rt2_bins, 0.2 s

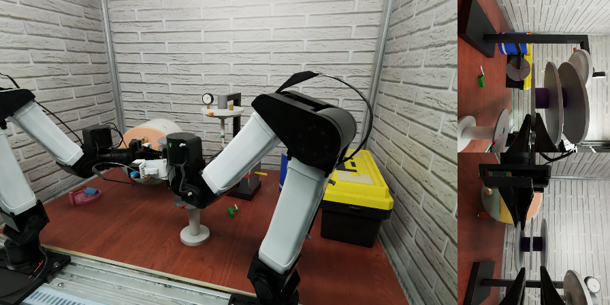R 234 13 231, 83 56 -2, 1 3 100, 16. L 307 92 201, 44 -90 -1, 2 0 100, 4. Camera -350 -300 462, 92 24 -32, 25 -97 0

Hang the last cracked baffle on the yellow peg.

0 130 117 123 127 128 143 210 128 128 128 128 128 128 255
